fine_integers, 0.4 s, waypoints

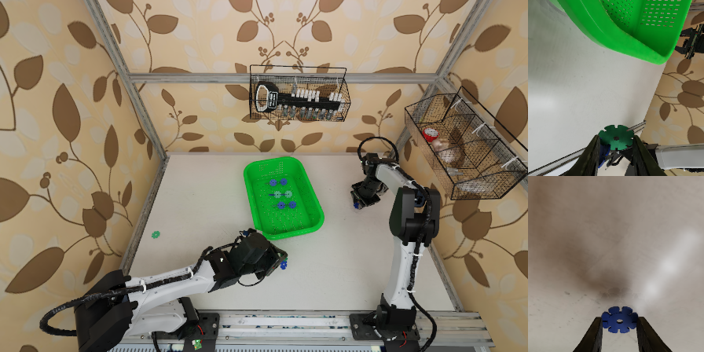R 433 -327 35, 2 3 -100, -92 -40 -3, 31. L 174 9 123, 35 -70 -62, 34 -52 78, 31. Camera -114 63 882, 64 0 -77, 0 -100 0
43334,-32731,3489,-26001,17032,54,3141,17431,933,12271,21703,5886,2135,3104

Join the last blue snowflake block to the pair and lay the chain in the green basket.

38993,-27299,10237,-25274,14383,-612,2038,17434,929,12277,21698,5895,2131,1986
